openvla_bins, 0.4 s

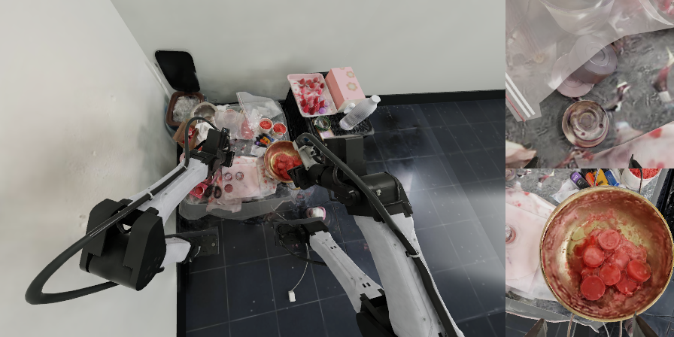R 152 0 487, -26 -17 95, 89 -41 17, 60. L -129 -62 654, 6 -18 98, 96 26 -2, 60. Camera 654, 5 -29 -96

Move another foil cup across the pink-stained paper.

128 128 128 128 128 128 167 127 127 128 129 128 128 167
